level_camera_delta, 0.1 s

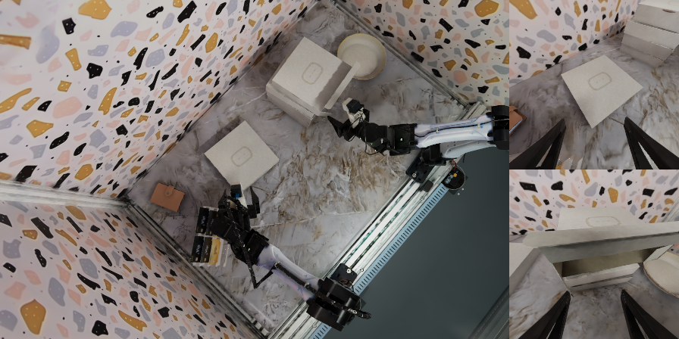R 283 1018 363, -60 40 69, 74 -5 67, 69. L -53 1029 93, -9 55 83, 99 -2 12, 80. Camera 1164, 0 99 16, 100 0 0

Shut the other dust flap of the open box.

R492489516499498506501 L500500500500500500501
